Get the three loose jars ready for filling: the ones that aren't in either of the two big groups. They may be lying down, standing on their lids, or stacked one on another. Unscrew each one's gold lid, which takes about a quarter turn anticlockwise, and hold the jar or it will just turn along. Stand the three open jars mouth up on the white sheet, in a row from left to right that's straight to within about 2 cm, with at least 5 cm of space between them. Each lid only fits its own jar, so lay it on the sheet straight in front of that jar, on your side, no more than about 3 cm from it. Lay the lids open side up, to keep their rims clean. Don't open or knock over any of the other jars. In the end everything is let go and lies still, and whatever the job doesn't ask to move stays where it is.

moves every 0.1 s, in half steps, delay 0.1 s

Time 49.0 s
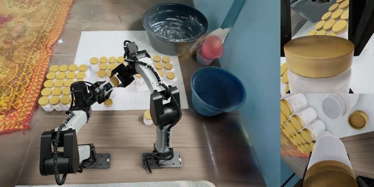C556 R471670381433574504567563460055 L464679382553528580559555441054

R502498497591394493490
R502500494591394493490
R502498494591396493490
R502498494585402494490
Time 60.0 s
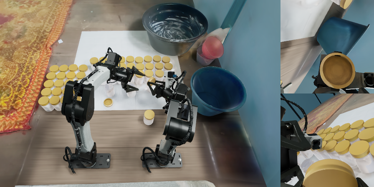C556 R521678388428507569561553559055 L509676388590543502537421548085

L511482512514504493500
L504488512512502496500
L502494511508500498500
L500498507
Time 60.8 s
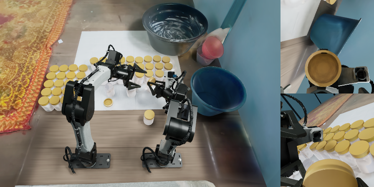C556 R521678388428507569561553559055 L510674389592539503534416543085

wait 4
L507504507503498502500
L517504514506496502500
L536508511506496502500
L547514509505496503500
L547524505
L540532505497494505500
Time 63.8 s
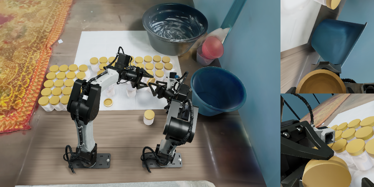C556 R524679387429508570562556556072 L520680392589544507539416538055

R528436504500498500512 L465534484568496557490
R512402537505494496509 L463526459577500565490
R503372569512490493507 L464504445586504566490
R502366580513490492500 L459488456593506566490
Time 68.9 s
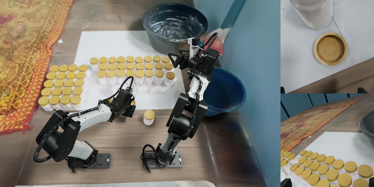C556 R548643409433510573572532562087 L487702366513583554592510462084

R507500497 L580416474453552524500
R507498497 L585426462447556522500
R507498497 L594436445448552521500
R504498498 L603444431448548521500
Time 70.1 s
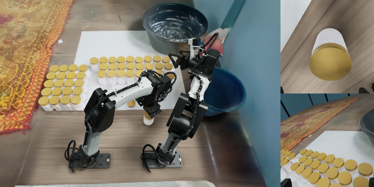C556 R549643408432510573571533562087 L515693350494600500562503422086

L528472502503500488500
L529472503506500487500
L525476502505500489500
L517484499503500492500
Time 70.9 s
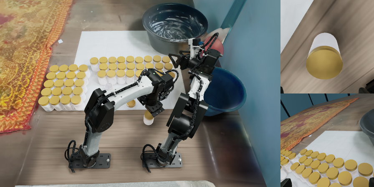C556 R549643408432510573571533562087 L519690350499600501563501422086

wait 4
L507506507505500496500
L516516513506500494500
L515536510506500494500
L508556506
L498568499499500502500
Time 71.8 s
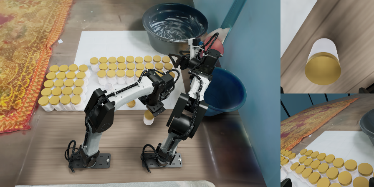C556 R549643408432510573571533562087 L521693351501600502563501422086

L498562499
L499548502500500500500
L497542501499500502500
L497530501
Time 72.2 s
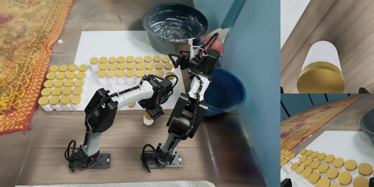C556 R549643408432510573571533562087 L520699350501600502563501422086

L497524501
L494524498
L494524498
L492524497
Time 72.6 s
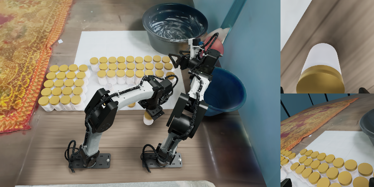C556 R549643408432510573571533562087 L521699351502600503563501422086

L493524496
L492520497
L497514501
L499510502
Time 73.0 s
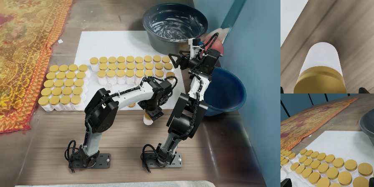C556 R549643408432510573571533562087 L520701350501600502563501422086

L499508502
L498504499
hold
hold
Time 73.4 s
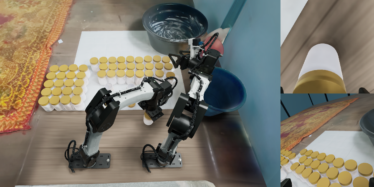C556 R549643408432510573571533562087 L520702350500600501563501422086

hold
L497500501500500500460
L498500499500500500460
L500500500500500500460
L500498500500500500460
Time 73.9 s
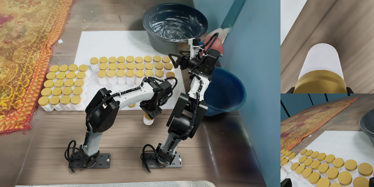C556 R549643408432510573571533562087 L520702350500600501563501422054

L500498500500500500460
L500498500500500500460
L492474487493500503490
L484450473487500506490
R490508493515496484500 L483408493481492490490
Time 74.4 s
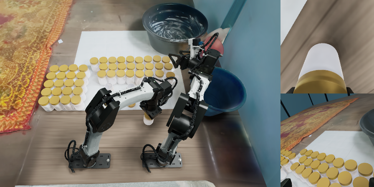C556 R549643408432510573571533562087 L519701349499600499563500422054

R480518487529490467500 L486372517478484471490
R449548479545484450500 L451368556475464450490
R421578472551478440500 L409376579473450439490
R387604468552476439500 L377390574477444430490
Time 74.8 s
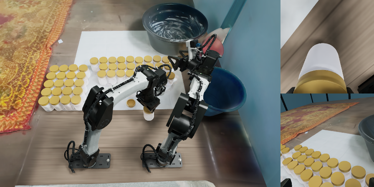C556 R546647407431511572573515567087 L516690356513599490572484432054

R370604472557476439500 L371400561484446422490
R368600471559484443500 L377414541498450420490
R373596471559490448500 L386418542512450417490
R376586463557496454500 L384424538527446419490
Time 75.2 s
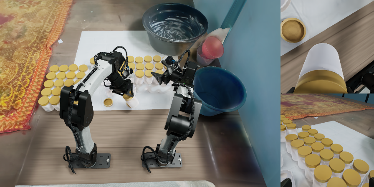C556 R522670401423516562559482578087 L485681369550586493582450473054

R379576458558502459500 L375424537539444423490
R378564448560506460500 L371434518547440433490
R379554444560512460500 L368442504551440440490
R377534436564516461500 L389456487550446454490
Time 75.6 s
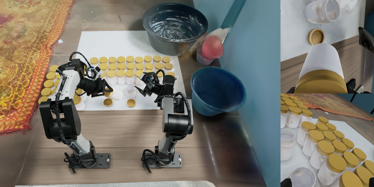C556 R501682392422517560549458576087 L462679371569569522571430497054

R378520431567518460500 L407464482549452465490
R385500427568520463500 L441466485543466478490
R393484429565520466500 L464466489536478485490
R415474437558522474500 L486458503532492492490
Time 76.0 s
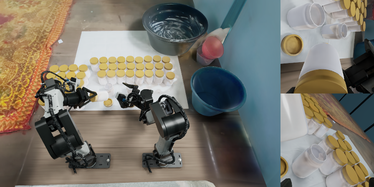C556 R472686375422513561534427559087 L444681365566555552559420510054

R432468443551520481500 L497456508526498493490
R463472461538520487500 L503456509524502497490
R483478472527518492500 L506458506522502495490
R503488488518516495500 L506460506521502497490
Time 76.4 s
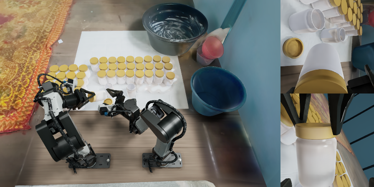C556 R459683366423507563527414543087 L443681365566552554557419509054

R514490497513514499500 L506462506521502497490
R517492499509512501500 L504466505518502498490
R515494495507508500500 L503478502511502498490
R513498494504506501500 L502488501506502499490
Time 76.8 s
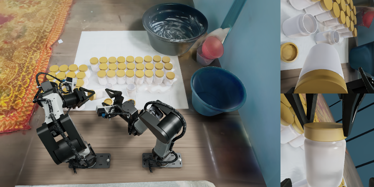C556 R459682366425505566528412538087 L444677366567547558556417502054

R512498493504506501500 L501496503
R509498494
R508496496
R504496498
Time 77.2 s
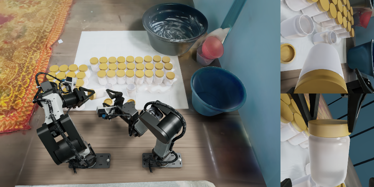C556 R460682366427504568529411536087 L444676366567546558556417501054

R503496499
hold
hold
hold
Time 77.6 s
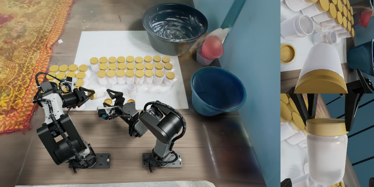C556 R461682366427503569529411536087 L444676366567546558556417501054

R494500506497500501500
R488502511496502502500
R475506524
R461510534493502503500
R454510541493500503500
R456510541493500503500
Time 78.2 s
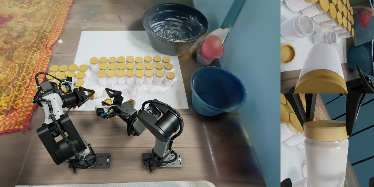C556 R457681369428502569530411535087 L444676366567546558556417500054

R465512532494500501500
R472516527493500500500
R481520518491500499500
R486520514491500499500
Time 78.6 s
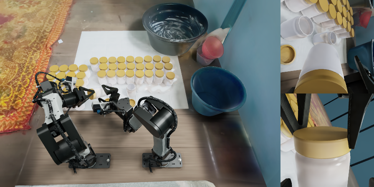C556 R454680372428500569532411534087 L444676366567546558556417500054

R488522511491500499500
R488522511491500499500
R488522511491500499500
R488520511491500499500
R489518509491500499500
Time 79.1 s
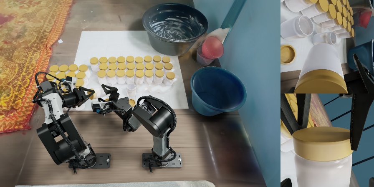C556 R453681373428501569532412535087 L444676366567546558556417500054

R494514506494500498500
R496514502495500497460
R500512500495500497460
R500508500497500498460
